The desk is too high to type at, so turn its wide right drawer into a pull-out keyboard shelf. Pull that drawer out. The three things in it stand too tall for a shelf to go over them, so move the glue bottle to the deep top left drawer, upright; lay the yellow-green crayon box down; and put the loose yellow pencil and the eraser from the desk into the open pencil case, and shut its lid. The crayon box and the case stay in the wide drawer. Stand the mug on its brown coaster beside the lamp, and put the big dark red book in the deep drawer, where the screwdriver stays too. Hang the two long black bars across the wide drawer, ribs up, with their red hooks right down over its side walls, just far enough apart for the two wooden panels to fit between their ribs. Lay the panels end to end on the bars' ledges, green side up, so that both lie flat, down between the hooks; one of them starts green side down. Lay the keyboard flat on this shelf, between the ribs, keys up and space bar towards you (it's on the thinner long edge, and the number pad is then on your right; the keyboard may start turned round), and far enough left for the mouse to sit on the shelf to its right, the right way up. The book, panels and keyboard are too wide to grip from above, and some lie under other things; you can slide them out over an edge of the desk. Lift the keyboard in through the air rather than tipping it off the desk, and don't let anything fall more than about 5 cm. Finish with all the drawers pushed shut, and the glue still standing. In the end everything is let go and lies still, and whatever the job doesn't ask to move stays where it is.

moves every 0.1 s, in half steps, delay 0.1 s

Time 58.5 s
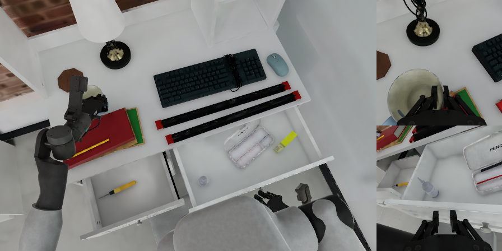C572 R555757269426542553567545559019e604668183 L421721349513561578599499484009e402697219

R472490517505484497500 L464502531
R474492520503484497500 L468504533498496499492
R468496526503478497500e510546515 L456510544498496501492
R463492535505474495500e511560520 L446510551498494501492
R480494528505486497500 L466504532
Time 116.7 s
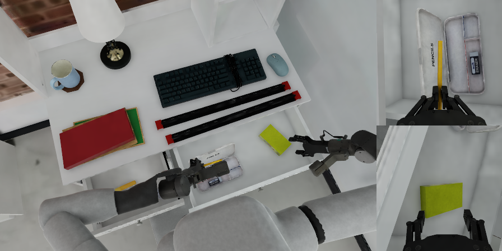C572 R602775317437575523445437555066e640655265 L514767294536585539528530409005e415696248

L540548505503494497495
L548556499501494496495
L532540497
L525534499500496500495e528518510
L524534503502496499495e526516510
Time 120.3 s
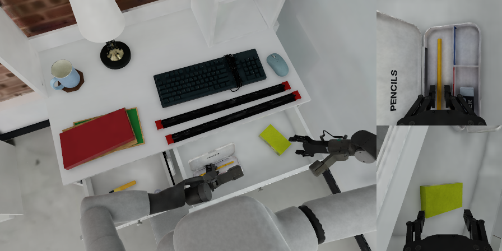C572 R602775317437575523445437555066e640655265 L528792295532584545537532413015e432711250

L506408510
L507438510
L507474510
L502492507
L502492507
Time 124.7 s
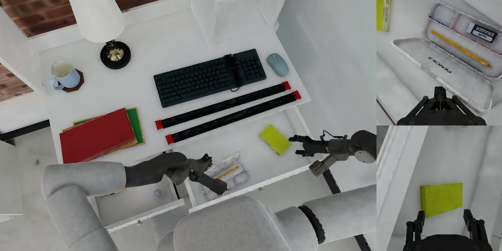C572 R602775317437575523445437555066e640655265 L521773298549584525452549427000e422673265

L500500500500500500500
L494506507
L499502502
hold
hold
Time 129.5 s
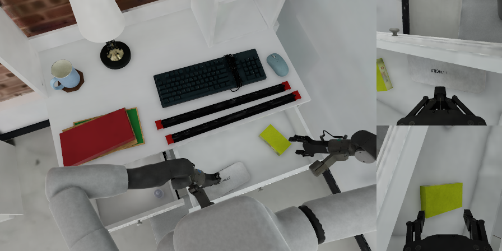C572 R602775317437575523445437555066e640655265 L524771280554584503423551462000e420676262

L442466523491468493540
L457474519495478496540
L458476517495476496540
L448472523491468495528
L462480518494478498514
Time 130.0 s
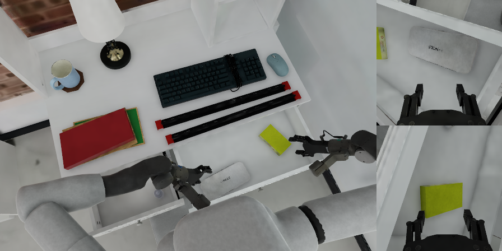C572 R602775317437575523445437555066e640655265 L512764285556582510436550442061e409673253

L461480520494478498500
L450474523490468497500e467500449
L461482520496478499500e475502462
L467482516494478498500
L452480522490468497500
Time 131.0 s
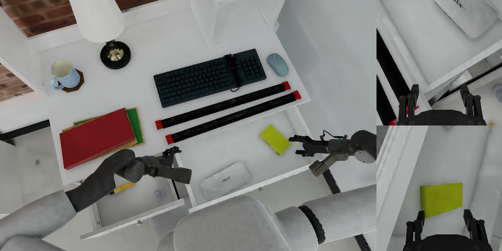C572 R602775317437575523445437555066e640655265 L485753298547584527483538409069e397669232

L443478534492462500500e490506468
L443478534492462498500e492508471
L443482532493462496500
L441484533494462498500
L441484531494462498500
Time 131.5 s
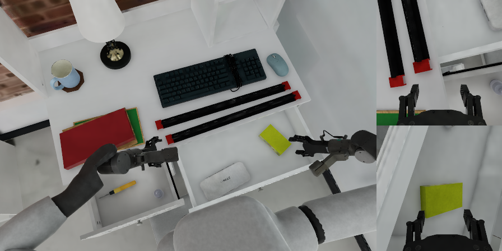C572 R602775317437575523445437555066e640655265 L471748306538586535517531407069e394669225

L441484531493460496500
L441484533493460496500
L441484533495462496500
L441486531495462496500
L440488529495460496500
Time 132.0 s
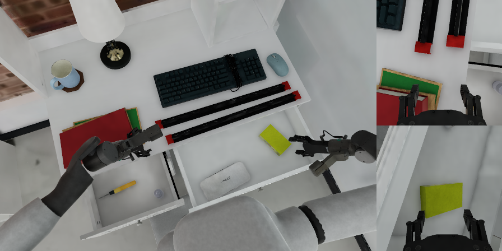C572 R602775317437575523445437555066e640655265 L456743314527587542550524417069e394669222

L440488529497460495500e499518489
L440490527497462495500e501520490
L441492525496462493500
L442492527496462493500
L440492527495460495500
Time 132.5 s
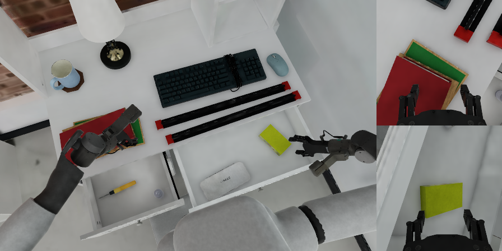C572 R602775317437575523445437555066e640655265 L443740321517587546575519436069e394672221

L443494526496462493500
L443494526496462493500
L442498523496462493500
L446498522496462493500
L444502522496462493500e502496515
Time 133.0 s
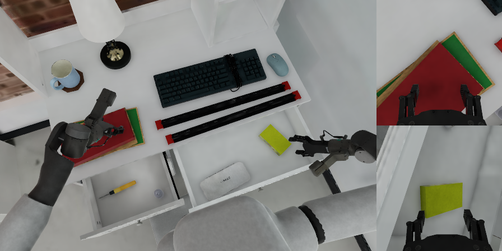C572 R602775317437575523445437555066e640655265 L426738328505588547595510470069e395676223

L448502523496462493500e501488517
L442502521495462495500
L446502522495462495500
L447506520495462495500
L451510518493464494500
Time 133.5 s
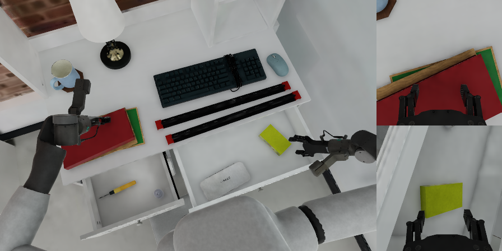C572 R602775317437575523445437555066e640655265 L413738333496590543600503504069e396675227

L471510508497478497500e502486515
L474508509497480497500e502484515
L469508508494476498500
L468508510496478499500
L484506506498488499500
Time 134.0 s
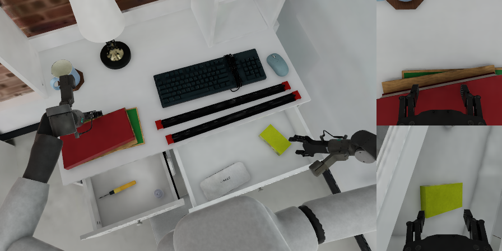C572 R602775317437575523445437555066e640655265 L406741336490592538597499526069e397675232

L484508504496488499500
L486508504496488499500
L484508504498488499500
L487508503498488499500
L487508503496488501500e504492514
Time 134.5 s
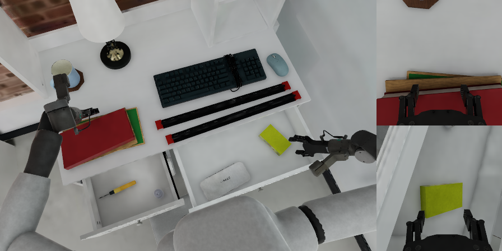C572 R602775317437575523445437555066e640655265 L402742337488593535594499535069e398675235

L487510503496488499500e506494516
L489504503498492501500
L494502500
hold
hold
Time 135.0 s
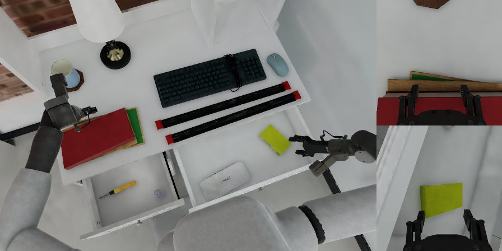C572 R602775317437575523445437555066e640655265 L401743337486593533591500541069e399674237

hold
L506516502
L511530505
L510544501
L505550495
L510534480
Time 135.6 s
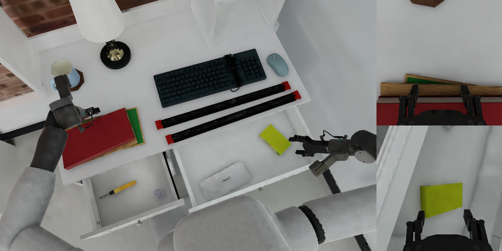C572 R602775317437575523445437555066e640655265 L402750338485593533591500541069e400676237

L516516465498504499500
L521506456500508500500
L524506451500508500500
L528508445498510499500e488512455
L528508445496510499500e490514456
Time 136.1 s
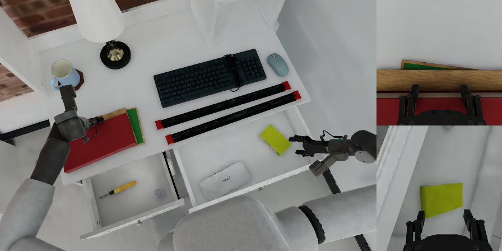C572 R602775317437575523445437555066e640655265 L406751330486593534593500537069e397677230

L524508451498508499500
L522506458498506499500
L517506461
L517506461
L515508461
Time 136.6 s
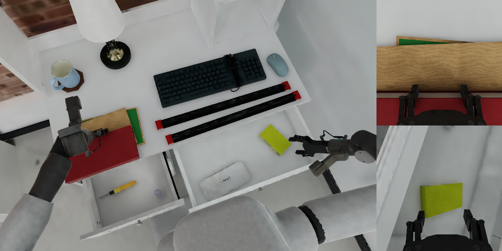C572 R602775317437575523445437555066e640655265 L411751320488593534594500533069e395678222

L518508459
L516508459
L515508461
L510510474
L506510485
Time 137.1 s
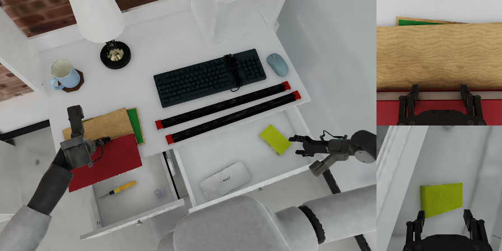C572 R602775317437575523445437555066e640655265 L413750313488593535594500533069e394676216

L504490495
L500470500
L496446513
L495434519
L494458515
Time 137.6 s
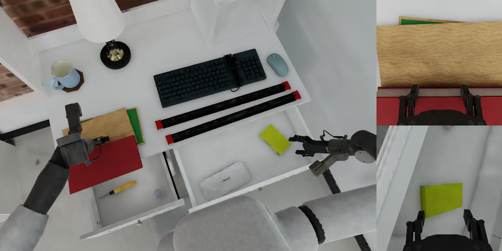C572 R602775317437575523445437555066e640655265 L414744312489594532595500533069e393675216

L496484507
hold
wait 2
R484486506496506501500 L499494487509514505500
R466470511492510500500 L499488475516526509500
R447458518489510503463 L502494465512526508500
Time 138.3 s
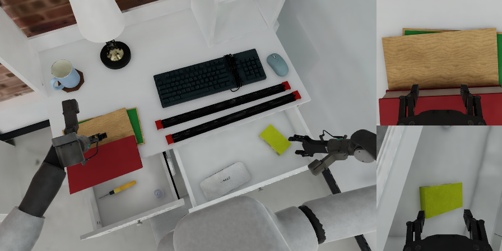C572 R601774317439576522447439559066e640654264 L413739313488591539597501526069e393673213

R440456521489510503463 L502498469511524505500
R442456521489510503474 L503498474509522505500
R444458524486510504492 L502500471509520507500
R441458525486508504500 L504500472510522507500
R442460527488508505500 L502502471509520507500
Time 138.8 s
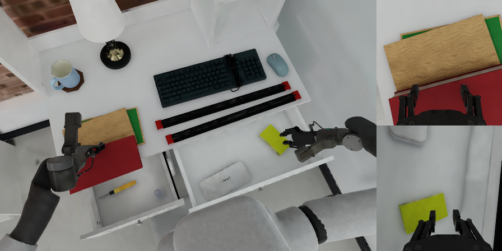C572 R587764322439577519455447572029e640650261 L413737307492585551600506505069e393669198

R442462529488508505500 L502504471506520508500
R439464531486508504500 L504504472508522508500
R440466529486508504500 L506504473509520507500
R439466531484506504500 L504504472508520508500
R437468532482506503500 L504504472507520510500
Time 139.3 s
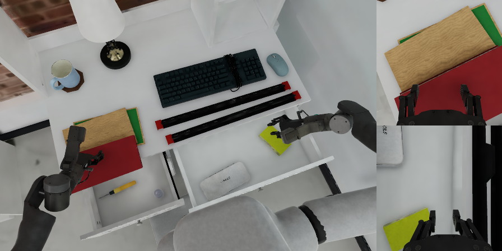C572 R571754329438578511464459584029e640655265 L413736301497579561597516484069e395663185

R440468535484506504500 L506506473508518508500
R441470531481506503500 L508506473508520508500
R439470533479504500500 L506508471509520511500
R439472531481504501500 L506508473507518510500
R438476528480502498500 L509510469509520513500
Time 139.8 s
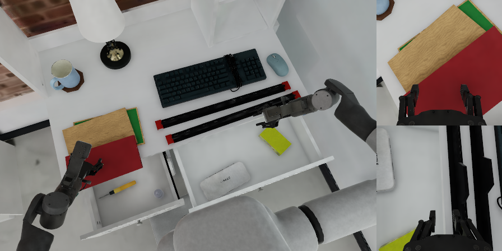C572 R558748335438579501468474591029e637664273 L414736296500573568592527471069e399659177

R433480525474498497500 L509506469512522516500
R447482520482498499500 L510510472506516508500
R450492517481494501500 L510510472509516511500
R442502513473490499500 L511506470515522519500
R457502513484494500500 L513512462515522521500
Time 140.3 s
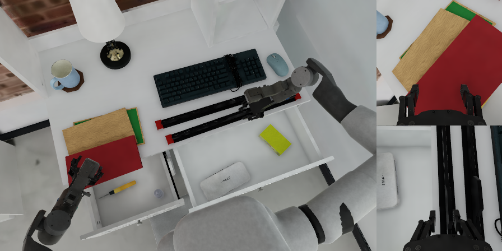C572 R544745339441578481464495593029e629676286 L415736290504564577580544459069e402653171

R487500509 L512512464515520521500
R501502502 L516514465515518521500
L516512467516518523500e503476505
L518514466516518523500e499480510
L518516466516516523500
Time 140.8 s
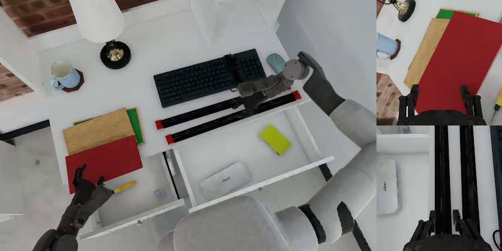C572 R541745340441577477463499593029e624679291 L419736283506550586559568456069e405648169

L517518468516514525500
Re501484504 L519518468516514525500
Re501482504 L519520468518512526500
R504500501 L519522470518510526500
L523526471518510526500
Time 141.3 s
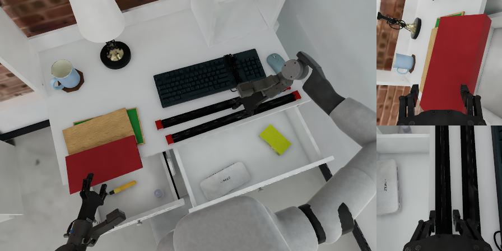C572 R540745340441577477463500593029e624678292 L423738277507535594534587465069e402649172

L525526472518508526500
L527532472517508528500
L530536473517508528500
L518544488508504515500
Re501484504 L505546504
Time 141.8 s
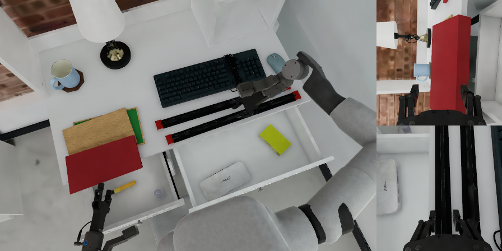C572 R540745340441577477463500593029e624677292 L429745271507519598508598480069e397661180

Re501484504 L497534510
L498526508
L498522506
L498518506
L499516504499500502500
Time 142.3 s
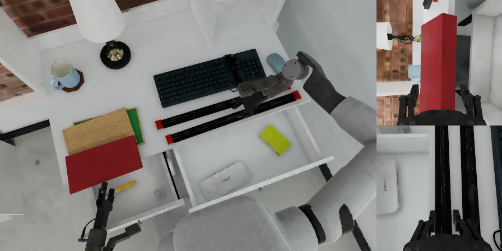C572 R540745340441577477463499593029e624676293 L428751274507519598508598480069e396667184

L499514504
L499516504
L497516503
Re501486504 L500510500
Re501486504 L501504498
